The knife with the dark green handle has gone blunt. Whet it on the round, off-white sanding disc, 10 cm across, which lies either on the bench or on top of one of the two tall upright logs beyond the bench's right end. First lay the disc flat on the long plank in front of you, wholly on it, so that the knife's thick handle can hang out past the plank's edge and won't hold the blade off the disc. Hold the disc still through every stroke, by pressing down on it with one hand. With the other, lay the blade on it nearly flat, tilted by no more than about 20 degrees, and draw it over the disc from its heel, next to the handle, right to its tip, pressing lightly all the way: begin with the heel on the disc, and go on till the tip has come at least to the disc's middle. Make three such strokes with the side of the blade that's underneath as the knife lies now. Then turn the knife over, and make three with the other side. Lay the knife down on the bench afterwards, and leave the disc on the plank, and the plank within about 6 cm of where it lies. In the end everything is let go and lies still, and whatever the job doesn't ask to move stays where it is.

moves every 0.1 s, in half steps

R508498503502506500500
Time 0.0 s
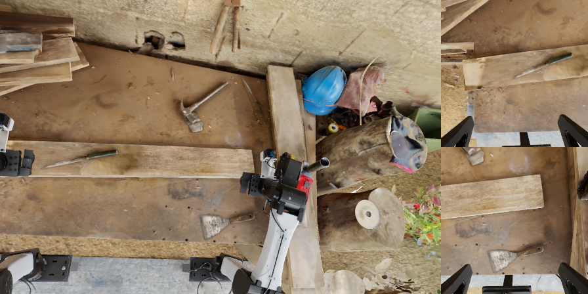C563 R591720316499590543600502498095 L414717319501588548600501497095

R518494504506512501500
R539488511512526501489
R555482515518536502489
R564476519524544502494
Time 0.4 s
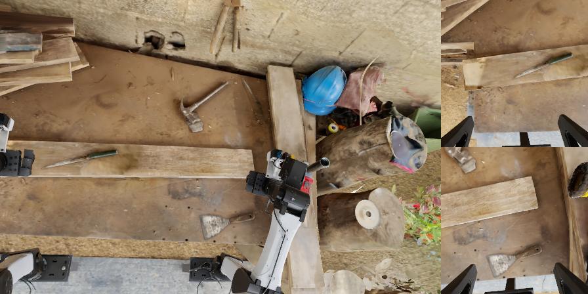C563 R596720317503589546599504486084 L414717319501588548600501497095

R568472520526546504500
R568468520528548504500
R570466520530548501500
R572468516532548501500
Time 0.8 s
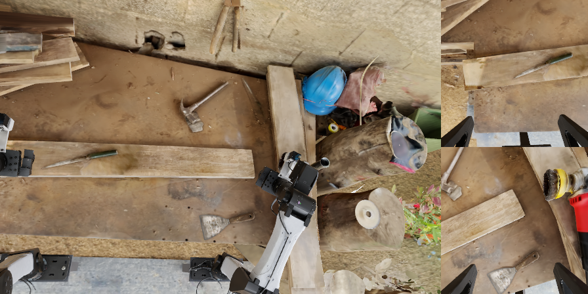C563 R606717320513584553593508464084 L414717319501588548600501497095

R573468510532548501500
R577466506534550501500
R577464506536550499500
R579464503536548499500
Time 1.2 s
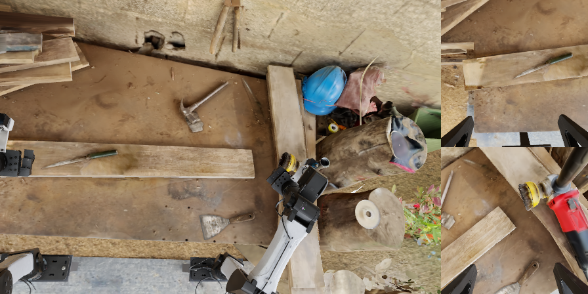C563 R617715319525578558582515444084 L414717319501588548600501497095

R578462501536548499500
R580462497538548497500
R578464491538546497500
R577464483540546497500
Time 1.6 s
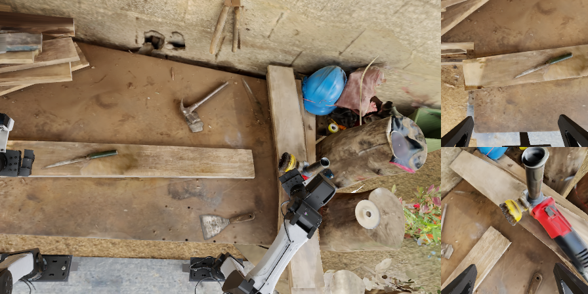C563 R627714318536571560568523431084 L414717319501588548600501497095

R579458481542546494500
R577458479542546492500
R577456479542546492500
R574458474544546492500
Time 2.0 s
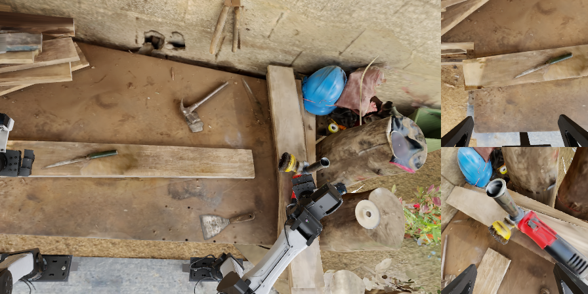C563 R639713313552562560549536420084 L414717319501588548600501497095

R574458468545546490500
R571458460545544488500
R569454456545542486500
R568452454547542486500
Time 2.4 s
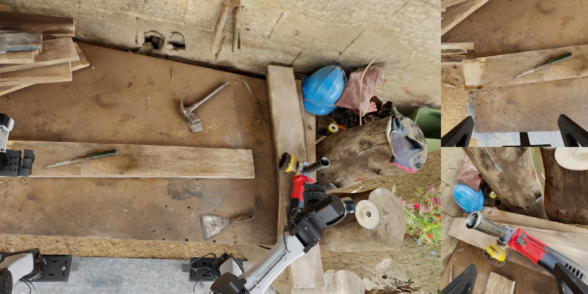C563 R649712306565551556531550419084 L414717319501588548600501497095

R566452454547542486500
R562454451547542484500
R558454445547540482500
R553454439546540480500
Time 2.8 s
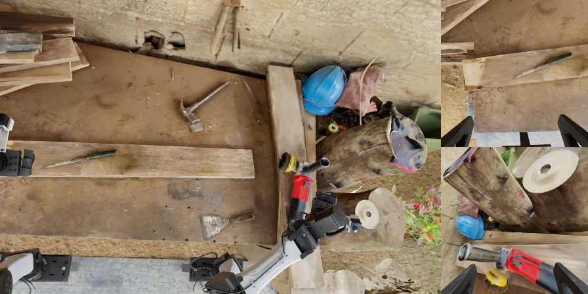C563 R657712298577541549515563424084 L414717319501588548600501497095

R545452440546536480500
R534452455539528481500
R529452461533524481500
R525456466529520482500
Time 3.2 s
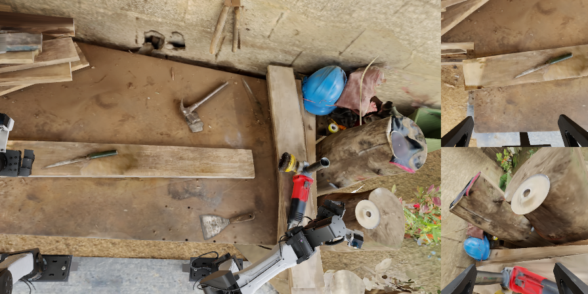C563 R663710291585531543507574433084 L414717319501588548600501497095

R521462464527520484500
R517466466523518484500
R514464473521514484500
R510464479517512485500
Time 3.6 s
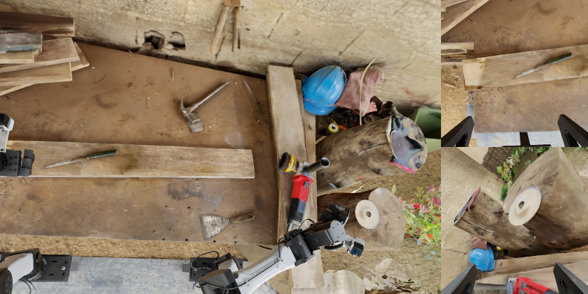C563 R665710287589525538504579438084 L414717319501588548600501497095

R510466479515510487500
R510468479513510487500
R510472475515512487500
R508474479513510489500
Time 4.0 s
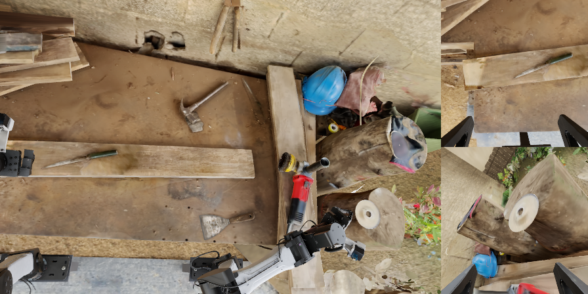C563 R666709285590523536503581441084 L414717319501588548600501497095

R505472484511508489500
R505470488509506489500
R503472490507506489500
R501474492505506490500
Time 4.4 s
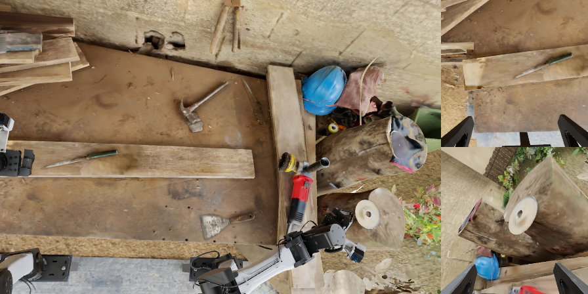C563 R667709284591521535502582443084 L414717319501588548600501497095

R501474492505504490500
R501474492505504490500
R499478494503504492500
R499486494503502494500
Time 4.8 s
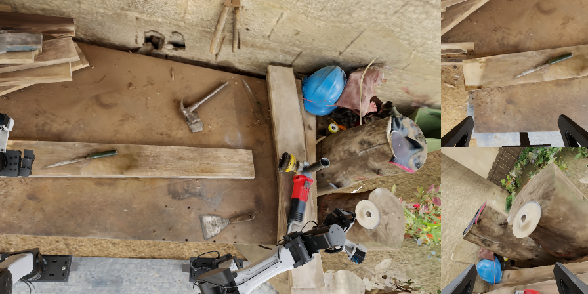C563 R667706284592517534505583445084 L414717319501588548600501497095

R502494496
hold
hold
R500504504
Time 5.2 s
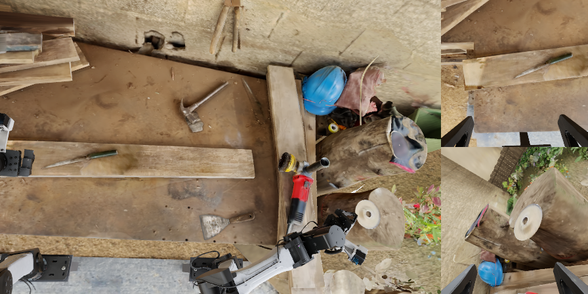C563 R667705283593516533505584446084 L414717319501588548600501497095

R500504502
R500504502
R500504502
R500504502
R500504502
R500504502
R500504502
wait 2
R504508506504500502500
R509512507512500501500
R517520515526500500500
R526522522536500497500
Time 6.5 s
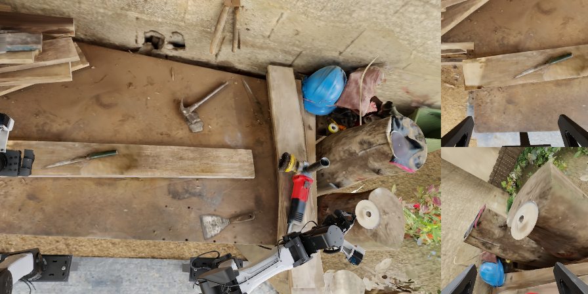C563 R669710284593516533503587450084 L414717319501588548600501497095

R530518526546500494500
R532508527551500492500
R531498530555500487500
R529492532557500485500
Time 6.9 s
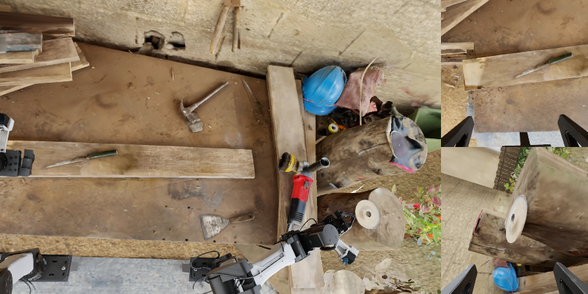C563 R674718287593510535501595470084 L414717319501588548600501497095

R529492530559500485500
R528490528559500485500
R530486524557502485500
R530484524553504485500
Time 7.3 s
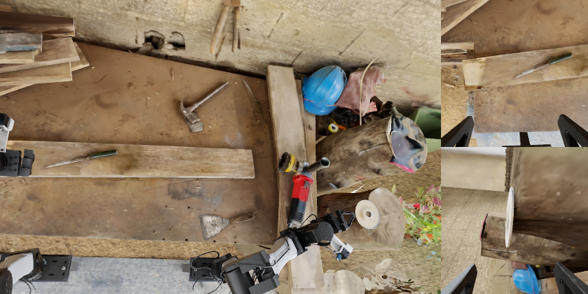C563 R680723292593500536502600494084 L414717319501588548600501497095

R536476519541504487500
R535470515529504488500
R529464508519504488500
R529454508513504487500
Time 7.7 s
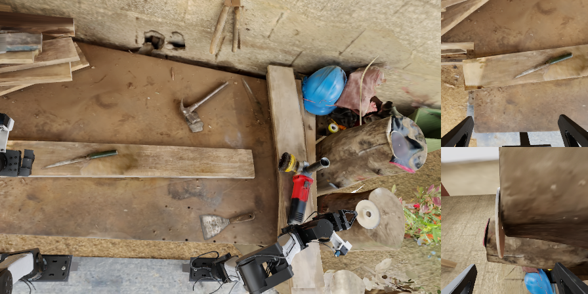C563 R684725295594495535503600506084 L414717319501588548600501497094

R527454508509504489500
R527464508507504491500
R525474506505502494500
R522478504504502496500
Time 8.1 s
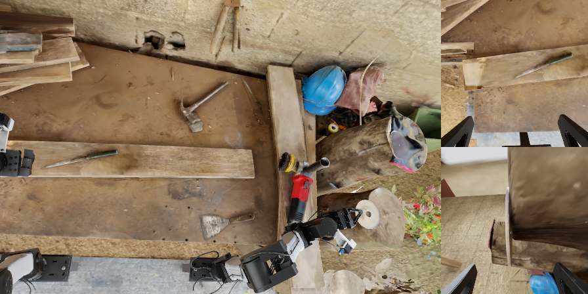C563 R688722296593492535505600508084 L414717319501588548600501497094

R522478504504502496500
R523476506501502494500
R521480506
R516482503
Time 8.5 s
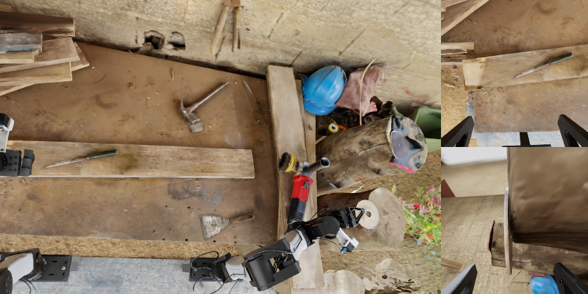C563 R690722297593492535505600509084 L414717319501588548600501497094

R510480501
R508478501501502494500
R508478501501502494500
R508478501501502494500
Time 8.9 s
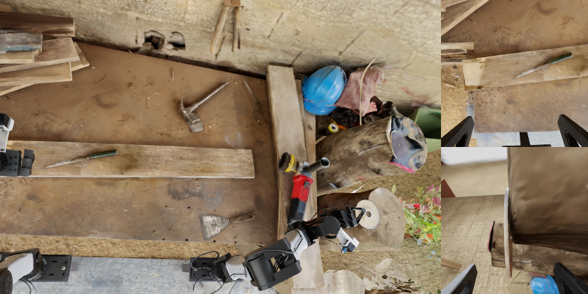C563 R690721298593491535506599509084 L414717319501588548600501497094

R506482499
R504490500
hold
hold
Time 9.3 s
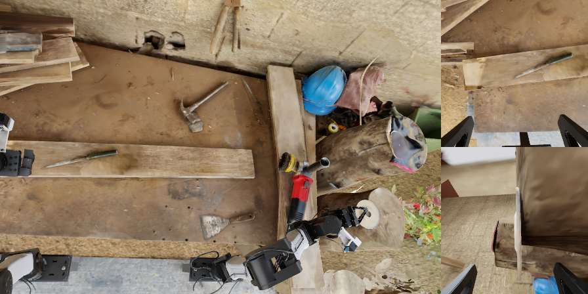C563 R691719298593490534508599510084 L414717319501588548600501497094

hold
hold
hold
hold
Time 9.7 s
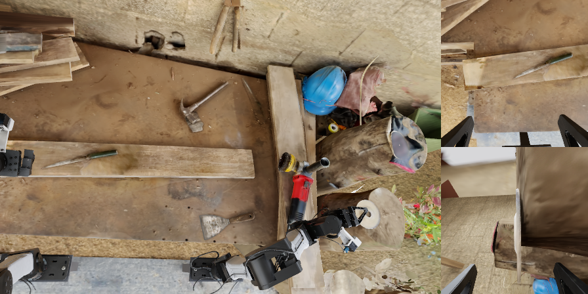C563 R691719298594490534508599509084 L414717319501588548600501497094

R500500500500500500460
R500500500500500502460
R500500500500500502460
R500500500500500502460
